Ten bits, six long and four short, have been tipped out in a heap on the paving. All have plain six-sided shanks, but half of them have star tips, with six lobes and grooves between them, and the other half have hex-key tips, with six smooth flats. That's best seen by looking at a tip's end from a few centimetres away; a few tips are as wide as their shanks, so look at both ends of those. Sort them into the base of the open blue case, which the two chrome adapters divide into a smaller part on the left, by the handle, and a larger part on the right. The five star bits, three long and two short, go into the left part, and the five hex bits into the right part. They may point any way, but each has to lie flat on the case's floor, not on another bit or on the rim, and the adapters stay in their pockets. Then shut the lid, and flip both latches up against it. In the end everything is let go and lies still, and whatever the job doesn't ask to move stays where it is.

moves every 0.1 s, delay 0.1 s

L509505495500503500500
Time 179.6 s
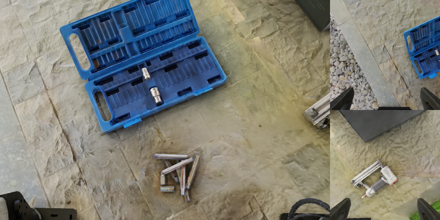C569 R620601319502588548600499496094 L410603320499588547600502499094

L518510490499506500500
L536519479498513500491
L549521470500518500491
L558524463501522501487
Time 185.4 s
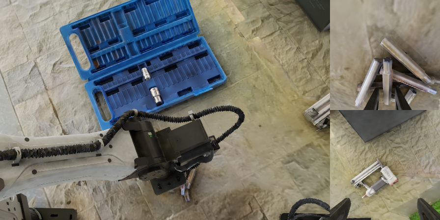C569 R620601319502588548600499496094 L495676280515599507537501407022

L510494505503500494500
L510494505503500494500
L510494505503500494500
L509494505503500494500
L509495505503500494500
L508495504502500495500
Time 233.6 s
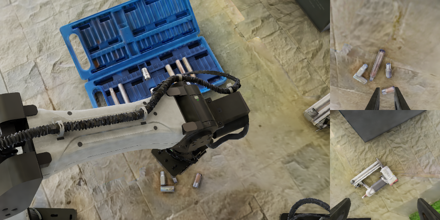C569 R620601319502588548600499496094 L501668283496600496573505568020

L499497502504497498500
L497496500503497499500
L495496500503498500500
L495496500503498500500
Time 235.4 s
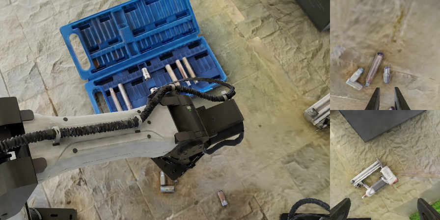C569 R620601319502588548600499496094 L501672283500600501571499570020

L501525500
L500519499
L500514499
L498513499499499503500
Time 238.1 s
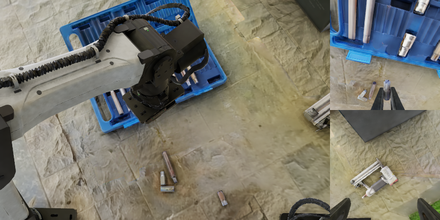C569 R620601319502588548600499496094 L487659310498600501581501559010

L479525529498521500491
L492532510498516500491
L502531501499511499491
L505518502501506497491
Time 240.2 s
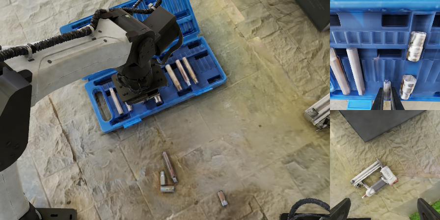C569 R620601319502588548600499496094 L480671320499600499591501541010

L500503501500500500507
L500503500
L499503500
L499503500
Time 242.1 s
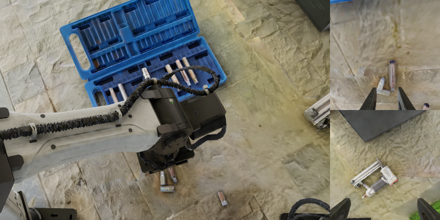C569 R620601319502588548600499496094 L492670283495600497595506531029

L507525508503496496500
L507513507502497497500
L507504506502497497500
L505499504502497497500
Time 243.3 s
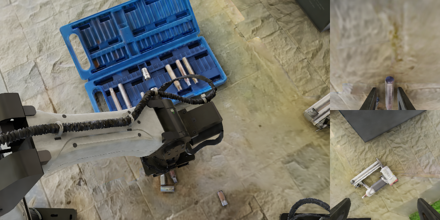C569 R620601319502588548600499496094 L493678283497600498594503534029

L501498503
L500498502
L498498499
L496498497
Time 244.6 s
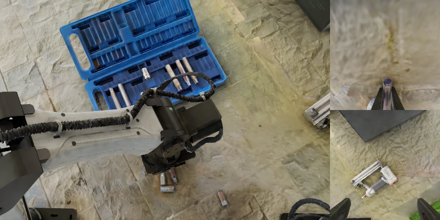C569 R620601319502588548600499496094 L493678285499600499594502535010

L501456502
L504439504
L495441521
L480452535501499500491
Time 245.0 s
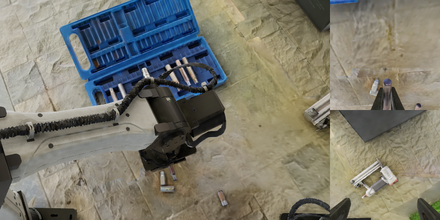C569 R620601319502588548600499496094 L494666285500600499594500535010

L464475550499498503491
L458490558498500503491
L461495561499502502491
L466498563499504500491
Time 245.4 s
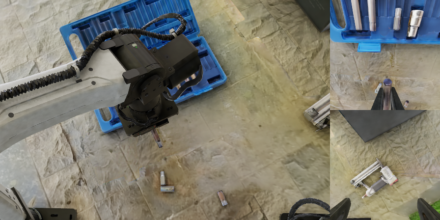C569 R620601319502588548600499496094 L484657302500600500590500543010

L469505564499505500491
L469512563498506501491
L479528543498507501491
L490540526498507501491
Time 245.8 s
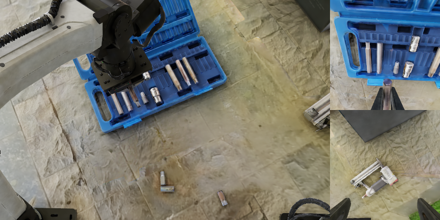C569 R620601319502588548600499496094 L472657322500600500589500546010

L502542511499507500491
L509541507500506499491
L510530508501504498491
L510520509502504498491
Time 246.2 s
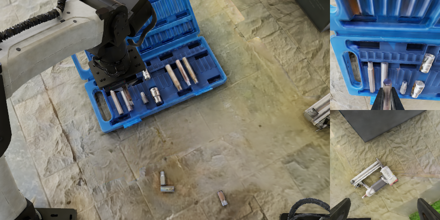C569 R620601319502588548600499496094 L469666324498600497590504544010

L510515508502504498491
L509514506501504498491
L508514505501503499491
L507513504500503499491
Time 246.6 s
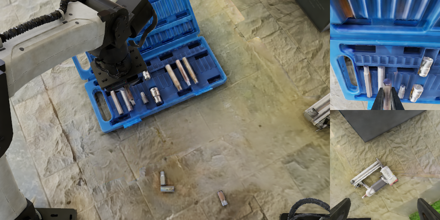C569 R620601319502588548600499496094 L470667326499600499590502543010

L506512503500503499491
L504508502
L503503501
L503500501
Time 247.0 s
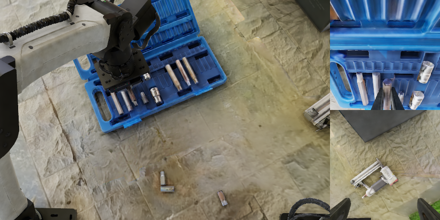C569 R620601319502588548600499496094 L471670326499600499591502541010

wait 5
L501504499
L501508500
L501508500
L500506499
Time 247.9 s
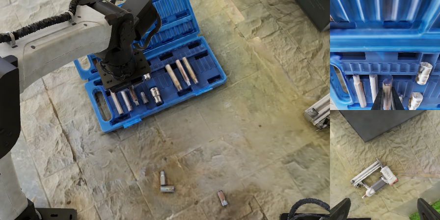C569 R620601319502588548600499496094 L471671327499600499591501541010

L499504498499500500514
L499502498500500500507
L499502498
L499502498
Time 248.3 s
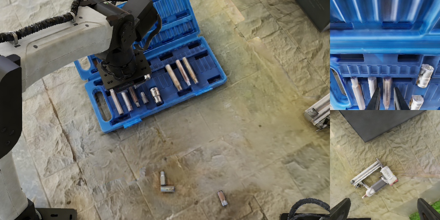C569 R620601319502588548600499496094 L471672327499600499591501541017

L499501498
hold
hold
L500488500
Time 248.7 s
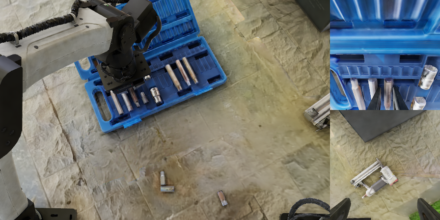C569 R620601319502588548600499496094 L471672327499600499591501541017

L500476499
L504458491500501500500
L508442482500503500500
L517448460501508499504
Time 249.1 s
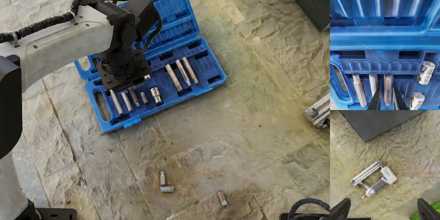C569 R620601319502588548600499496094 L473668325498600498592502539017

L522460441501511499500
L523477427500512500506
L521490423498511502500
L521493427499510502506
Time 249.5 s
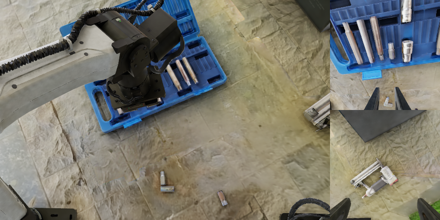C569 R620601319502588548600499496094 L481660308500600500597500523022

L523492431501509501505
L523494435502508499506
L523497438502507499500
L515513461502502498500
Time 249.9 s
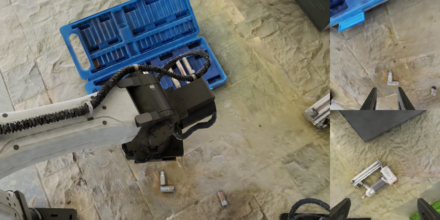C569 R620601319502588548600499496094 L489661282496600498600504505030

L510527482503498497500
L504535499503495497500
L505537506503495496500
L506531510503496496500
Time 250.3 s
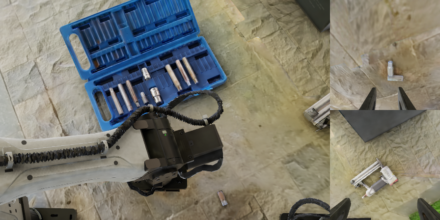C569 R620601319502588548600499496094 L490671273496600498600504501030

L505525511503496497500
L506513511503496497500
L505506510502497497500
L503502508502497498500
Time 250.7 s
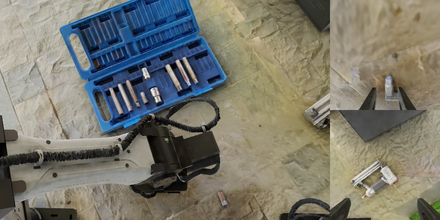C569 R620601319502588548600499496094 L491677273498600499600502501030

L500501507501497500500
L499501507501497500500
L498501506501497501500
L498501506
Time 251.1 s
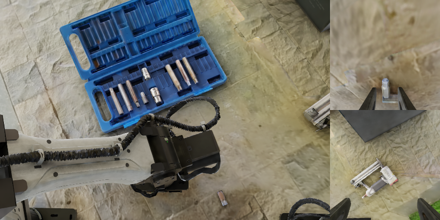C569 R620601319502588548600499496094 L491678274499600499600501502030

L499500504
L499500503
L500499502
L500499502
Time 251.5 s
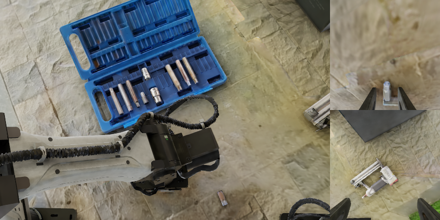C569 R620601319502588548600499496094 L491678274499600499600502503030

L500499502
L500499502
L500499502
hold
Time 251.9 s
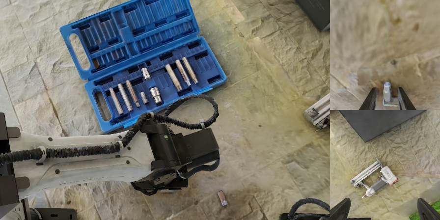C569 R620601319502588548600499496094 L491678275498600500600502504030

hold
hold
hold
L501499500500500499470
L501499500500500499470
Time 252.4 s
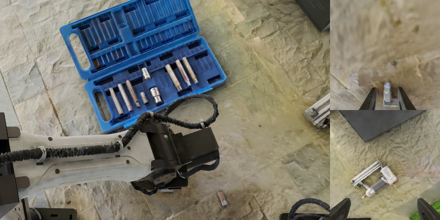C569 R620601319502588548600499496094 L491678275498600500600502504012

L501499500500500499489
L501499500500500500491
L501499500500500500491
L501499500500500500491
L501488499
L500477499
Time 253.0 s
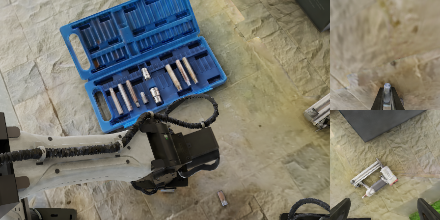C569 R620601319502588548600499496094 L491678275498600500600501504010

L499456500
L497439500
L493439519500496500491
L487448538499493500491
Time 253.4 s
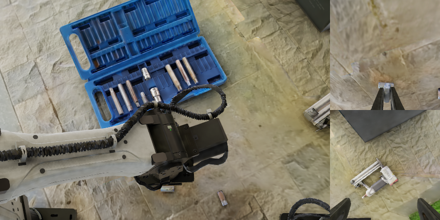C569 R620601319502588548600499496094 L495664278501600502600498506010

L480472556498490502491
L479487562497491503491
L484499563496492504491
L489505563496493504491
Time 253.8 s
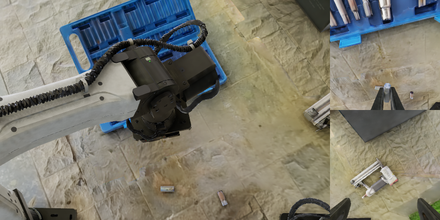C569 R620601319502588548600499496094 L492656302502600503597497523010

L491503563496493502491
L492501564497493501491
L492502563497493500491
L492504561496493501491
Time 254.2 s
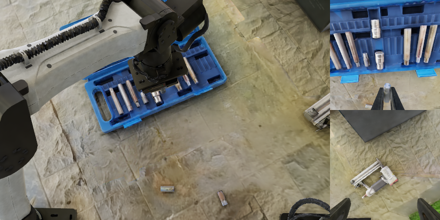C569 R620601319502588548600499496094 L491657324502600504594497535010

L494521539495496501491
L496536518494499501491
L498539495494502502491
L505536491496503500491
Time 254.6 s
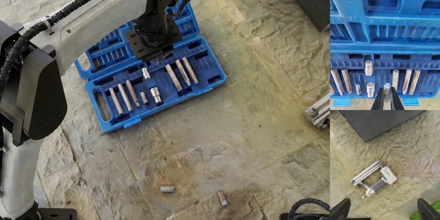C569 R620601319502588548600499496094 L488663340500600502590499543010

L508526493498503499491
L510517496499503498491
L510511496499503498491
L509510494499503498491
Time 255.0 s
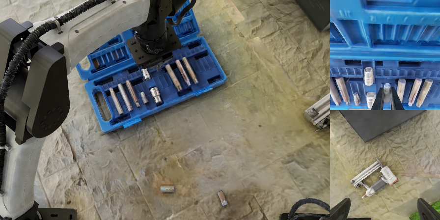C569 R620601319502588548600499496094 L488667340500600502590499544010

L508510493498503499491
L508510492498503499491
L507508493498503499491
L505506494498502499491
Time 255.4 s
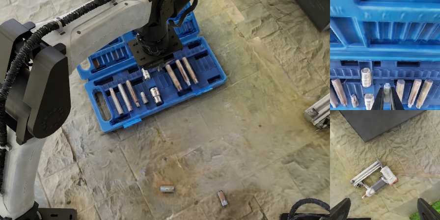C569 R620601319502588548600499496094 L489668339500600501591499542010

L503504497
hold
hold
hold
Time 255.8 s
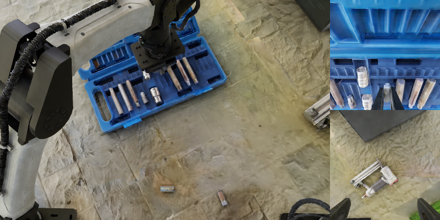C569 R620601319502588548600499496094 L490670338501600500591499541010

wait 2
L499504500
L499509500
L499508500
L500505501
L500501502501500500514
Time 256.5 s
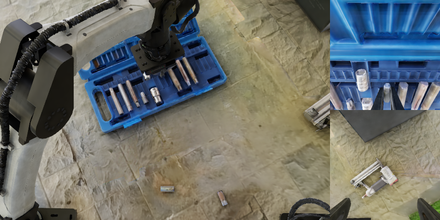C569 R620601319502588548600499496094 L489672337501600499591500541010

L500500502501500499507
L500500501501500500505
hold
L500498501
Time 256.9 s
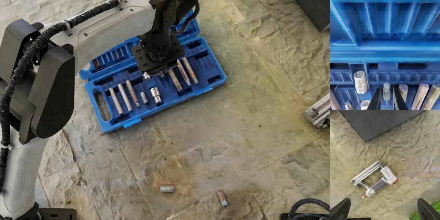C569 R620601319502588548600499496094 L489672338501600499591499541017

L499498501
L500498501
L500486501
L499475501
L501458490500509500500
L501444478500518500500
L502452452500538501504
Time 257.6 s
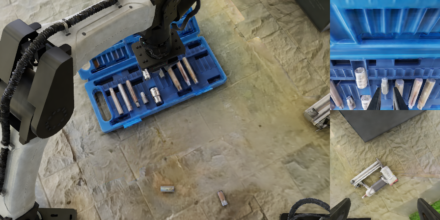C569 R620601319502588548600499496094 L490668337500600499593500536017

L505459432500553500500
L505471419500564500506
L506481421501568499500
L507487427502570498505
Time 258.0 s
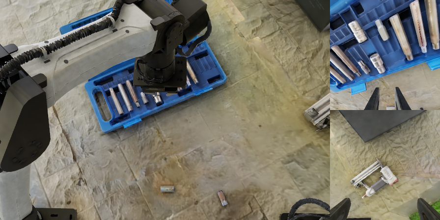C569 R620601319502588548600499496094 L491661312496600496598503479023

L509488432503570496500
L512486434503570494505
L512487434503570494500
L511491435503569494505
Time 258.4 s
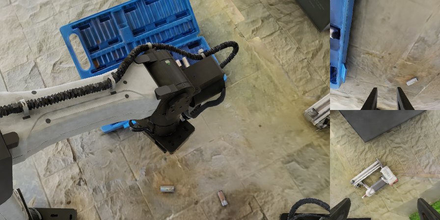C569 R620601319502588548600499496094 L492661287495600496559500420029

L510495436503567495500
L508512458503549495500
L506526479503531495500
L504533499503514495500
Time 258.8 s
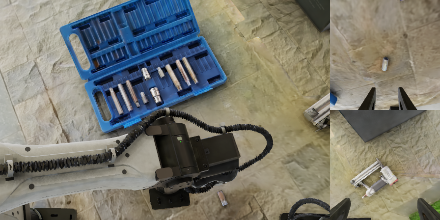C569 R620601319502588548600499496094 L493665268494600498509498400032

L507534507504506494500
L509529510504503494500
L507525511503501496500
L507513510503500496500
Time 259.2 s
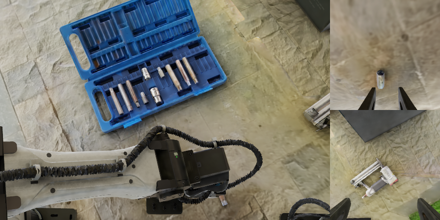C569 R620601319502588548600499496094 L492675268496600498500498400032

L506505509503500497500
L503501509502499498500
L501500508
L500500507
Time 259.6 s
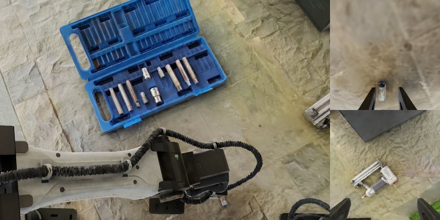C569 R620601319502588548600499496094 L494678268499600499499499400032

L500500507
L499500506
L500500504
hold
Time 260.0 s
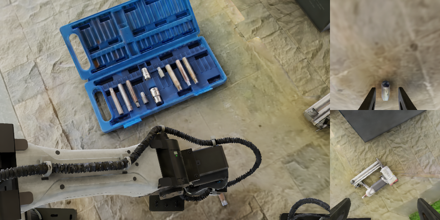C569 R620601319502588548600499496094 L494678270499600500500500400032

hold
hold
hold
hold
L501499500500500499468
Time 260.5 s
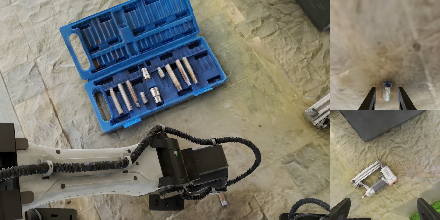C569 R620601319502588548600499496094 L493678270498600500500500400032

L501499500500500499468
L501499500500500500488
L500499500500500500491
L500499500500500500491
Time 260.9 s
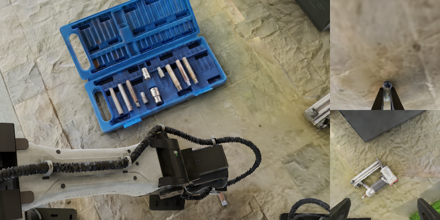C569 R620601319502588548600499496094 L494678270499600500500500400010

L500499500500500500491
L500487500
L500475500
L500452501500499500491
L499432503500497499491
L496435523501477499491
L489448541500457501491
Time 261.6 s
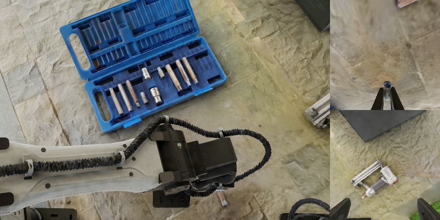C569 R620601319502588548600499496094 L498664273502600501504501400010

L483472555498440503491
L482487558497432504491
L486498556496430504491
L490501555496428504491
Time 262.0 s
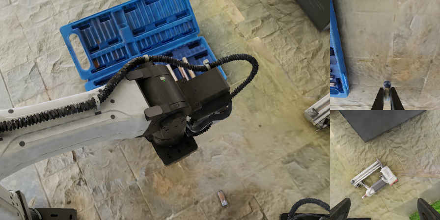C569 R620601319502588548600499496094 L495657294502600502562500422010

L493499557497427503491
L494496558497426502491
L493497558497426501491
L492499556497425501491
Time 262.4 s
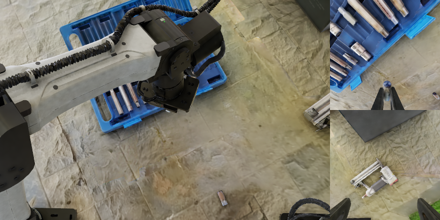C569 R620601319502588548600499496094 L495657316501600502598499482010

L493515539496439502491
L494530524495453502491
L496535504495472503491
L502533497497484501491
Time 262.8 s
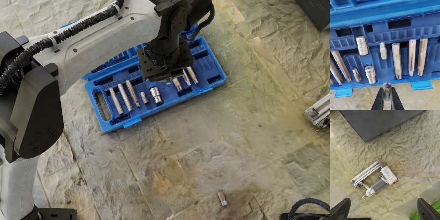C569 R620601319502588548600499496094 L493663328499600501595500530010

L504521495499491500491
L504512496500494500491
L505506498500496499491
L504506496
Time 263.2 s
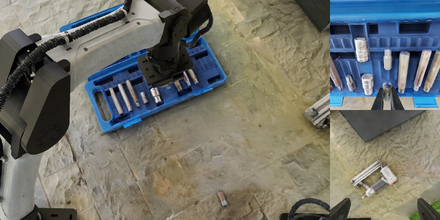C569 R620601319502588548600499496094 L493668329499600500592501539010

L502506495
L502506494
L502504494
L502503495
